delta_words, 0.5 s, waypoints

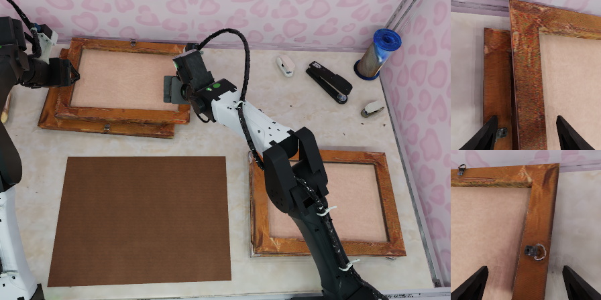R -40 812 574, -27 74 62, 96 21 17, 86. L -353 813 589, 28 83 49, 96 -28 -7, 67. Camera 863, 8 90 43, 100 -9 0

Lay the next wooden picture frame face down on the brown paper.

R left 25 down 31 near 20 tipnear 4 ccw 3 close 1 L right 25 down 25 near 11 tipnear 3 cw 2 tipright 2 close 1
